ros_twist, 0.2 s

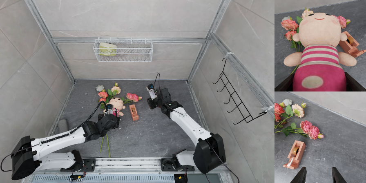R 359 -147 211, 69 34 -64, 49 -87 6, 45. L 254 114 158, 78 -9 -62, -16 -99 -6, 84. Camera -138 -49 895, 64 -1 -77, 0 -100 1

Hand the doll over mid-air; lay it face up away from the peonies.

right_twist: {linear: {x: -0.008, y: 0.089, z: 0.001}, angular: {x: -0.01, y: 0.13, z: 0.23}}
right_gripper: {position: 0.045}
left_twist: {linear: {x: 0.116, y: -0.039, z: 0.025}, angular: {x: -0.01, y: -0.02, z: -0.50}}
left_gripper: {position: 0.044}
